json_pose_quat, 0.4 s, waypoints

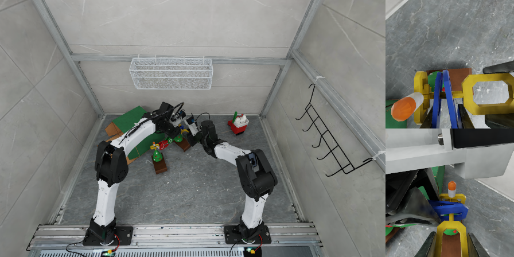R 461 -28 156, 64 67 -39, 72 -69 -1, 35. L 473 21 139, 37 -41 -83, -73 -68 1, 25. Camera -124 -42 876, 65 -2 -76, -1 -100 2
{"right": {"position": [0.461, -0.028, 0.156], "rotation": [0.220, -0.766, -0.325, -0.508], "gripper": 0.035}, "left": {"position": [0.473, 0.021, 0.139], "rotation": [0.118, 0.879, -0.380, 0.263], "gripper": 0.025}}

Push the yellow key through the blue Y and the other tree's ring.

{"right": {"position": [0.466, -0.024, 0.155], "rotation": [0.219, -0.766, -0.331, -0.505], "gripper": 0.000}, "left": {"position": [0.473, 0.028, 0.138], "rotation": [0.110, 0.879, -0.383, 0.264], "gripper": 0.012}}
